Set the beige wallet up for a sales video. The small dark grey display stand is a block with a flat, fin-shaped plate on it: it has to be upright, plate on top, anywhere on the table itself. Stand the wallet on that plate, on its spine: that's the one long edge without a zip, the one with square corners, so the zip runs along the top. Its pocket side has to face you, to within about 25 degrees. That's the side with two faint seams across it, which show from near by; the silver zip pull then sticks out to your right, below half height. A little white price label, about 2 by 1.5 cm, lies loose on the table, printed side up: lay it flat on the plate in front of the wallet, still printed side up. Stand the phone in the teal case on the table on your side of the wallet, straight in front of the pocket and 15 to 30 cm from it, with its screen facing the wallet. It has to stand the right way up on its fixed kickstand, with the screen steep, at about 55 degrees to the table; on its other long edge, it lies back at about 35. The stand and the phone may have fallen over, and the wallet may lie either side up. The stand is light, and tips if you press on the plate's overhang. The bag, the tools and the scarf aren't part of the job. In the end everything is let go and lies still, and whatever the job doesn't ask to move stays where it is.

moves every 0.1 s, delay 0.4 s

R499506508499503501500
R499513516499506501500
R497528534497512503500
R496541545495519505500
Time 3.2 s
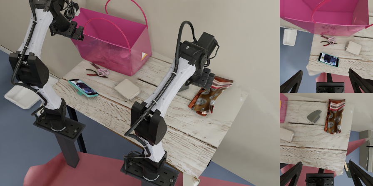C548 R556687433519589542591500458092 L429685498520588543592499460092

R496551554493526507500
R497554555493530507500
R498554557494532506500
R498552557495533504500
R499547561496533503500
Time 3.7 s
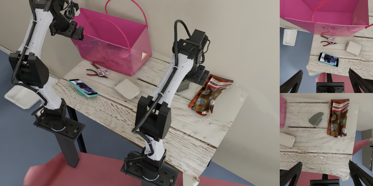C548 R553696447519590539588502452092 L429685498520588543592499460092

R499542564498533502500
R500541562499531502500
R499542557499529502500
R501538543500523500500
R503534531501518499500
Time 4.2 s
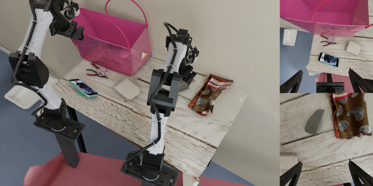C548 R550721471521596519568500426092 L429685498520588543592499460092

R505522517501512498500
R505513511502507498500
R504505508503504497500
R503501505502503498500
R502502501500502498500
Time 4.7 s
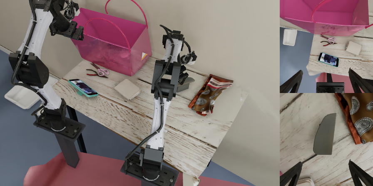C548 R549739489521598508546498411092 L429685498520588543592499460092

R502502500
R502502500
R502502500
R502502500
R502502500
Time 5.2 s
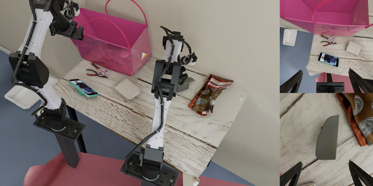C548 R550742491521597509542500409092 L429685498520588543592499460092

R502502500
R502502500
R501502500
R501502500
R500502500
R500502500
R500502500
R499502500
R499502500
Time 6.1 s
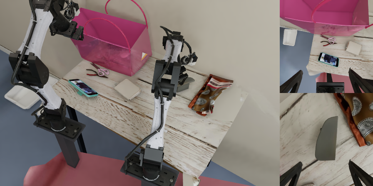C548 R551742491522597509541499409092 L429685498520588543592499460092

R503506503501501500500
R506509506502502499500
R505520504500500501500
R504530502498499503500
R504534498497499503500
R503534496496499504500
R503524495497499503500
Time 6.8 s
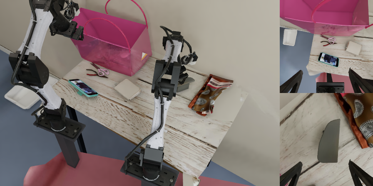C548 R551743493524596512540502409092 L429685498520588543592499460092

R502516497498499503500
R501509497498499503500
R501506498499499502500
R502503499
R502501498499499500500
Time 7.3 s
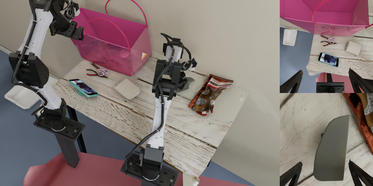C548 R552753494523597510540500408092 L429685498520588543592499460092

R502501498499499500495
R502501498499499500495
R502501498499499500490
R502501498499499500490
R502501498499499500490
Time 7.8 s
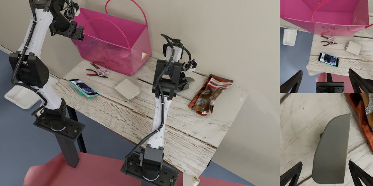C548 R552754493523597510540500408091 L429685498520588543592499460092

R502501499499500500490
R502500499500500500490
R502500499500500500490
R502501499500500500490
R501500499500500500490
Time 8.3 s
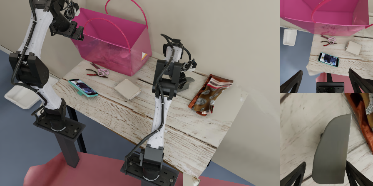C548 R552754493523597510541500409075 L429685498520588543592499460092

R501499500500500500490
R501499501500500500490
R501499501501500500490
R501499501501500500495
R501499501500500500495
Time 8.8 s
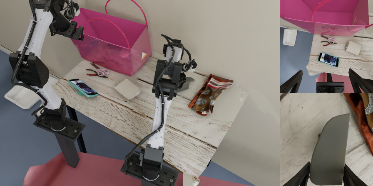C548 R552755493523597509541499409056 L429685498520588543592499460092

R501499501500500500495
R501499501501500500505
hold
hold
R501496501
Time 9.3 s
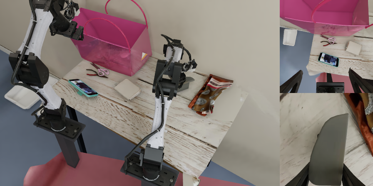C548 R552755493523597509541499409054 L429685498520588543592499460092

R501493501
R501481501
R500470501
R500461504503493500500
R498458506505487499500
R494464500505475500500
R489465496506465500500
R486466492507458501500
R484470490506453501500
R482475488504451501500
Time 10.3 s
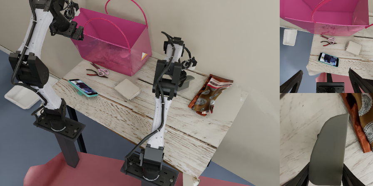C548 R552750491522597506548495412054 L429685498520588543592499460092

R481478488504449501500
R480479490504448502500
R480477491505448502500
R480477491506448502500
R479477491507448503500
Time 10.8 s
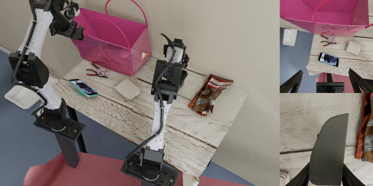C548 R548747486515598515581497442054 L429685498520588543592499460092

R479477492507448503500
R478478491507448503500
R477479489507448503500
R477479489507448504500
R478480490507450504500
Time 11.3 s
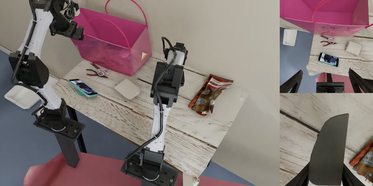C548 R542746479501598517600499500054 L429685498520588543592499460092

R479482492508452504500
R483490496509462504500
R485497498508470504500
R487500499507481504500
R490499503507489504500
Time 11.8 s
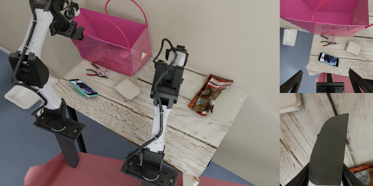C548 R535746473486598511578504562054 L429685498520588543592499460092

R491494504506494504500
R491490504505497504500
R492488505505498504500
R492488505505499505500
R492488506505499505500
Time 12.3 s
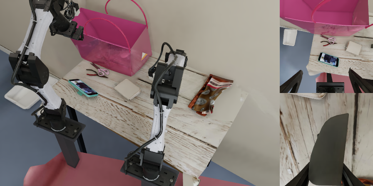C548 R533749470482598508557503582054 L429685498520588543592499460092

R492488505505500504500
R492488505505500504500
R493488505505500504500
R493487505505500504500
R493487505505500504500
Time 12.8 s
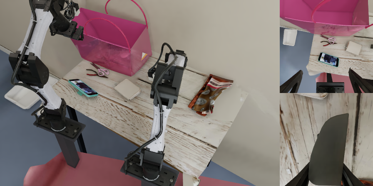C548 R533750470482598508555503584054 L429685498520588543592499460092

R492487505505500504500
R492487505505500504500
R494488505504500504500
R494488504504500503500
R495488505504500503500
R495488504504500502500
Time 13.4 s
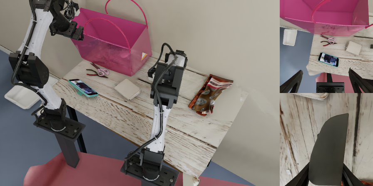C548 R532750470481598508555503584054 L429685498520588543592499460092

R495488504504500502500
R495488504504500502500
R495488504504500502500
R495488504504500502500
R496489504504500502500
R497492503503500502500
R498496502
R499498502
R499498501
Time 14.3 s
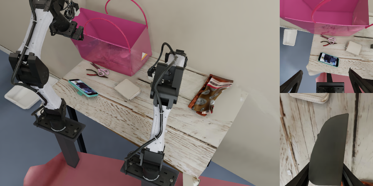C548 R532749470480597510554503584054 L429685498520588543592499460092

R500498501
R500498501
R500498501
R500498501
R500498501
R500498501
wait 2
R502500503
R504502504502500499500
R507510503501500497500
R510518500500501496500
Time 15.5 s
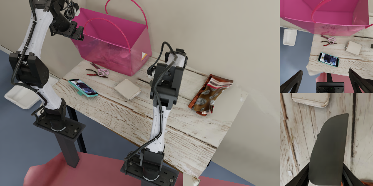C548 R531747471478597512554502584054 L429685498520588543592499460092

R509523494497501496500
R507525490496501497500
R506522492496500497500
R504521492495500498500
R504518493496500498500
R503518493495500499500
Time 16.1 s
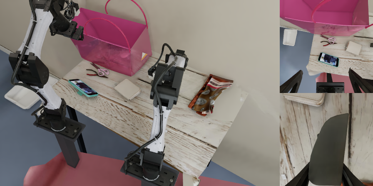C548 R532750473480597516555498584054 L429685498520588543592499460092

R503517493495500499500
R504515494495500499500
R501514494496500500500
R498513495497499502500
R497513495496499502500
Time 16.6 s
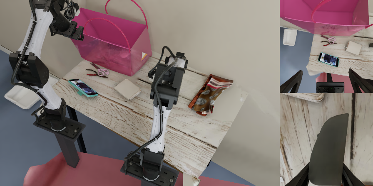C548 R533752472481597516555497584054 L429685498520588543592499460092

R498513495497500501500
R499513495497500501500
R499513495496500501500
R499511496496500501500
R499511496497500501500
R499511497497500501500
R499511496497500501500
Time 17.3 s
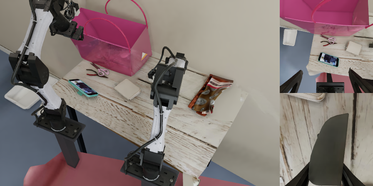C548 R532753472480597516554498584054 L429685498520588543592499460092

R499511496497500501500
R499511496496500501500
R499511496496500501500
R499511496497500501500
R500511497497500501500
R499511496496500501500
R501516494495500499500
R504520492493500498500
R503523491492500498500
R503525490492500499500
R502524490492500499500
R502522491493500499500
R500514494496500500500
R498506497498500501500
R498506498
R498506498
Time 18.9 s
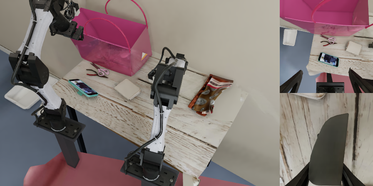C548 R533754471480597515554499584054 L429685498520588543592499460092

R499506498
R499506498
R499507498
R499507498
R499506498
R499507498
R499507498
R499507498
R499507498
R499506498
R499506498
R499506498498500501539
R499506498498500501539
R499506498498500501521
R500507498
R500507497
R501507497
R501505497
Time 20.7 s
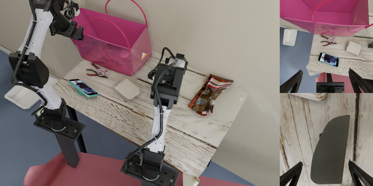C548 R532754471479597515554499584091 L429685498520588543592499460092

R502502497
R504493495
R506484496
R509471495500503498500
R510461494501506498500
R508457486500516497500
R507459480498526496500
R505466470494537496495
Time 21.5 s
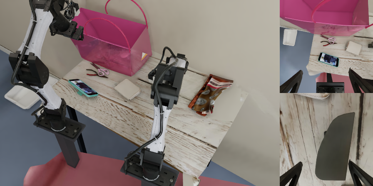C548 R532752469478597511555503584091 L429685498520588543592499460092

R504476462491544496495
R503489457488548496490
R503496456487550496490
R504507455487551496490
R504513455488551496490
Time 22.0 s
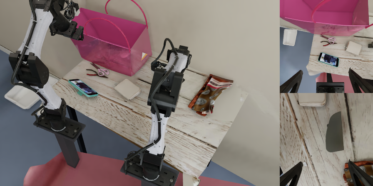C548 R533735462482597516572502569089 L429685498520588543592499460092

R503523455487551496490
R503529456488551495490
R504535461489548495490
R504538463489545495490
R505537472491534495490
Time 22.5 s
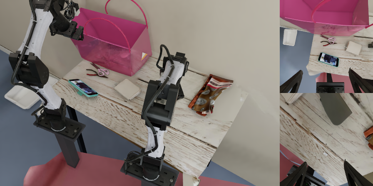C548 R532734444491599510598507517070 L429685498520588543592499460092

R505536479493525495490
R506528487495516495490
R506521490496510496490
R506513493496506496492
R505509493496503496500
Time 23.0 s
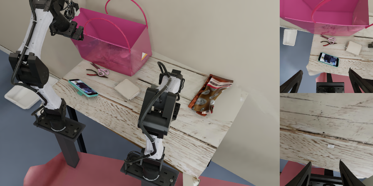C548 R531746431495600502595506469054 L429685498520588543592499460092

R505507493495502496500
R506507493495502497500
R506507494496502497500
R505507494496502497500
R504507494496501497500
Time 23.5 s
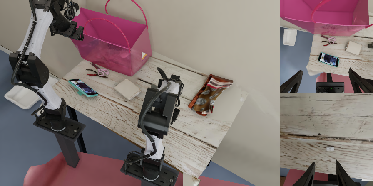C548 R532752429496600502590504458039 L429685498520588543592499460092

R505507494496501497500
R505507494496501497500
R505507494496501497500
R504507494496501497500
R504507494496501497500
R504506494496501497500
R504506495496501497500
R504506495496501498500
R504506495496502498500
R503506495496502498500
R503506496497501498500
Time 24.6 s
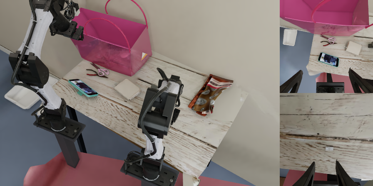C548 R532752428497600502590503457039 L429685498520588543592499460092

R503505496497501498500
R503506495496501498500
R503505495496501498500
R504505495496501498500
R504505495496501498500
R503505495496501498500
R503505495496501498500
R503505495496501498500
R504505495496501498500
R504505495497501498500
R503504496497501498500
R502504496497501498500
R502504497
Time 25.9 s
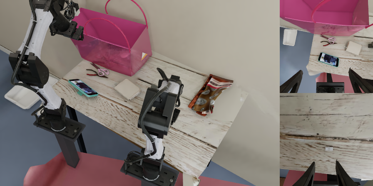C548 R532752428498600502590503457039 L429685498520588543592499460092

R502504496
R502504497
R502503497
R505507499499500499500
R508511501501499498500
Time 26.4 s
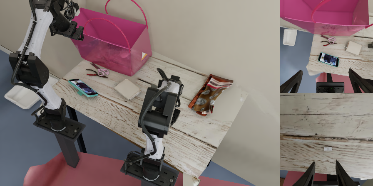C548 R533753428499600501590502457039 L429685498520588543592499460092

R507519498499498498500
R505525493497498498500
R503528490495498499500
R503526489495498499500
R502521490495498499500
R502517491496499499500
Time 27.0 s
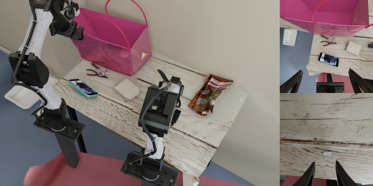C548 R534756430500600503590502457039 L429685498520588543592499460092

R502513493497499499500
R502510493497499499500
R502509493497499499500
R502508493497499499500
R500507496498499500500
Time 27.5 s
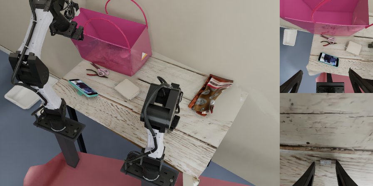C548 R534764428500600501591501458039 L429685498520588543592499460092

R498505499
R498505499
R499505498
R499505498
R499505498
R499505498
R499505498
R499505498
R499505498
R499505498
R499505498
R499505498
R499505498
R499505498
R499508497
R498511495497500500500
R498511495
R498511494
R499508496498499500495
R499505498499499500495
R499505498499499500490
R498505498499499501490
R497505498499499501491
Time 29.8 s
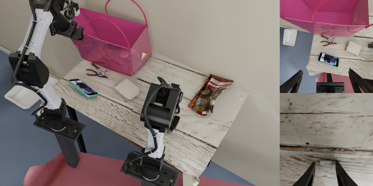C548 R534764428500600501591501457039 L429685498520588543592499460092

R496505499
R495505499
R495505499499499503500
R495505499
R495505499
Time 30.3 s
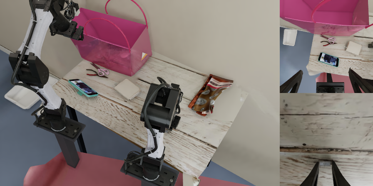C548 R535764427503600500590498457023 L429685498520588543592499460092

R495505499499499503495
R495505499499499503495
R495505499499499503490
R495505499499499503495
R495505499499499503495
R494505499499499503495
R494505499499499503505
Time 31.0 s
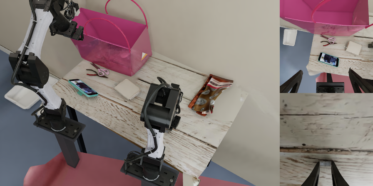C548 R535764427503600500590498457021 L429685498520588543592499460092

R495505499
R495505499499499503500
R494505499499499503500
R495505499
R495505499
R495505499499499503500
R494505499499499503500
R495505499499499503500
R495505499499499503500
R494505499499499503500
R494505499499499503500
R495501499499499503500
R495498499
R495485500
R495472503
R499459521503501500500
R503451538506502498500
R502452555506504497500
R500459562504507497500
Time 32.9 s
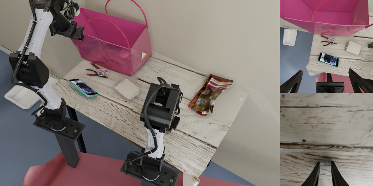C548 R534764426501600498591499458021 L429685498520588543592499460092

R499466566502509498500
R499466566502510498500
R499469564502510498500
R498472561502510498500
R499486545502508498500
